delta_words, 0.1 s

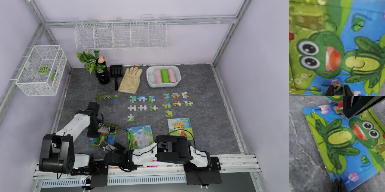R -200 952 245, -58 60 55, 55 -22 81, 0. L -280 939 327, 0 100 0, -4 0 -100, 12. Camera 970, 0 85 53, 100 0 0

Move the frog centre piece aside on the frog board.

R right 1 down 3 near 1 tipright 1 L left 2 down 14 near 4 cw 7 close 12
